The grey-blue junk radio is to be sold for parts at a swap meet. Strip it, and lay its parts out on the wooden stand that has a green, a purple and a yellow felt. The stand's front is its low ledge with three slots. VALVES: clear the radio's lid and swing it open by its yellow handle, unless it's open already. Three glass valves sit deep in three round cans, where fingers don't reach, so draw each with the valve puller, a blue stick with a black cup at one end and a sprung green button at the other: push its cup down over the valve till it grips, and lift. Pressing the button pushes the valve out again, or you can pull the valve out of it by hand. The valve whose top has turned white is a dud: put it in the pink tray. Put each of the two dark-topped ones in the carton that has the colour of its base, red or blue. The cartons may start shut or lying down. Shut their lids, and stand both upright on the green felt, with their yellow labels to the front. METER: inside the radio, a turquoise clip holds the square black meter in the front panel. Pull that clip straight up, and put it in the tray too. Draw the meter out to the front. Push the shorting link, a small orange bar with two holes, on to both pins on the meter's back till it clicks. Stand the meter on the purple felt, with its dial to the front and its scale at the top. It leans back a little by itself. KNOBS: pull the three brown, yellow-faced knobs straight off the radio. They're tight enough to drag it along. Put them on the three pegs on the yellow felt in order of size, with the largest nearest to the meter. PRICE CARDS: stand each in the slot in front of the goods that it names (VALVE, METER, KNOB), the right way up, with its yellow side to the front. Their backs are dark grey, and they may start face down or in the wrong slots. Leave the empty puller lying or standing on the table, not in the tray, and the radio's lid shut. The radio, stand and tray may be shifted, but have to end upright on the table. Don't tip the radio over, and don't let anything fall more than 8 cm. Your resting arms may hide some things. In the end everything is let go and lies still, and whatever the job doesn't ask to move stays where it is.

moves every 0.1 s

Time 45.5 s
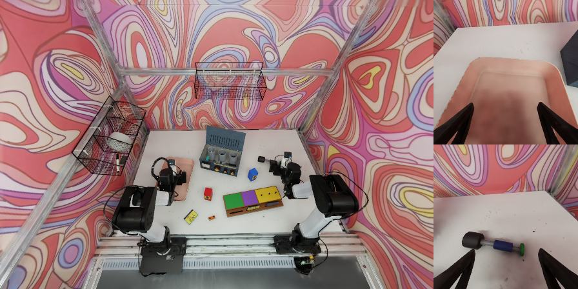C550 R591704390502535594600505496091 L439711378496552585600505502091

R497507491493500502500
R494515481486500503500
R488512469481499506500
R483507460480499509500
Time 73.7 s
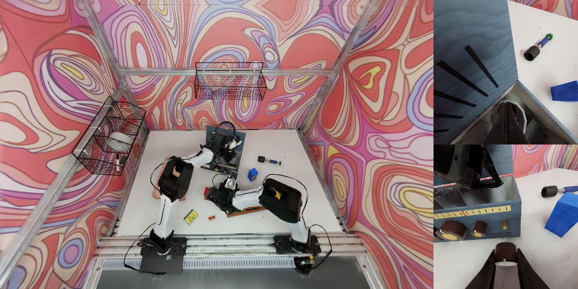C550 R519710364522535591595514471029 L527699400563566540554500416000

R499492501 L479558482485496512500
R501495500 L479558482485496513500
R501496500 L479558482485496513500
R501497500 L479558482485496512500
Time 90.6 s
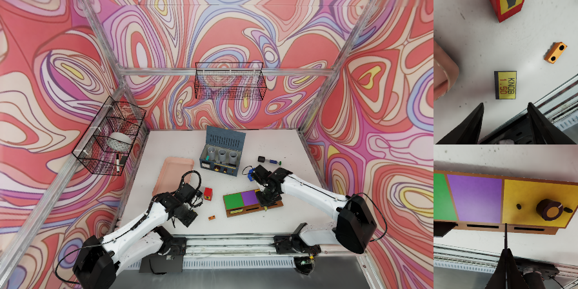C550 R558703326502600498595499531003 L465710315511599512576500435061

R484498501501447502499
R483497501501447502499
R483497501501447503499
R482497501501447503499
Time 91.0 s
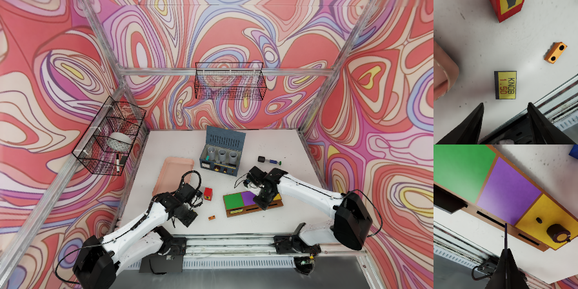C550 R554703325502600498568500573003 L465710315511599512576500435061

R482497501501447503499
R481498501500447503499
R482498501500448503499
R483498501500451503499
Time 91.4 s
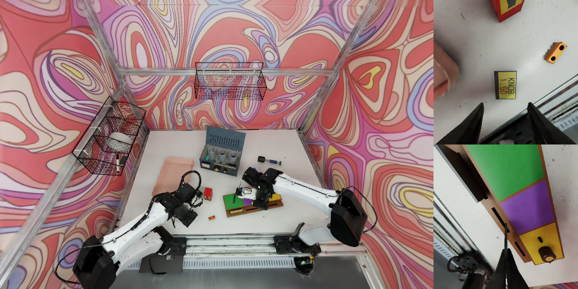C550 R550703325503600499525501597003 L465710315511599512576500435061

R483497500500454503499
R484499500501462504499
R485502501501470504499
R488509502501481504499
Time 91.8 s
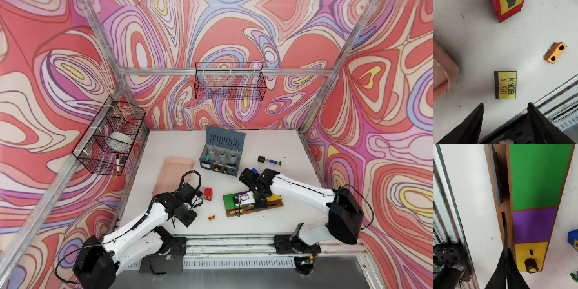C550 R547703325502600500491500600003 L465710315511599512576500435061

R490515502501490503499
R494518499500495502499
R499518496499497501499
R500513496498497501499
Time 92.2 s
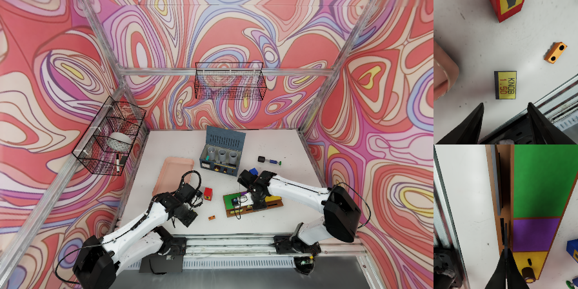C550 R546707326501600501486500599003 L465710315511599512576500435061

R499508497499497501499
R498505497
R499504497
R500504496
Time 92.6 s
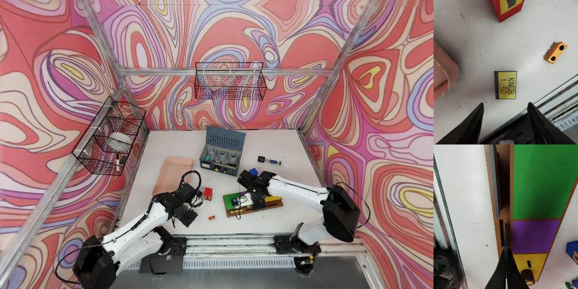C550 R545708326501600501485499599003 L465710315511599512576500435061

R500504496
R500504496
R499503496
R498501497
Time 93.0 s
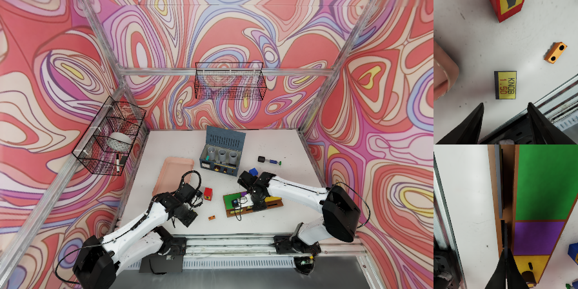C550 R546709325501600501483500599003 L465710315511599512576500435061

R498500498
hold
hold
hold
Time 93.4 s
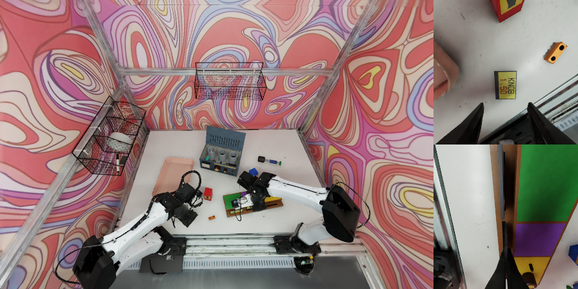C550 R545709325501600500483500599003 L465710315511599512576500435061

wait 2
R501502499
R502504498
R503504498
R502502498
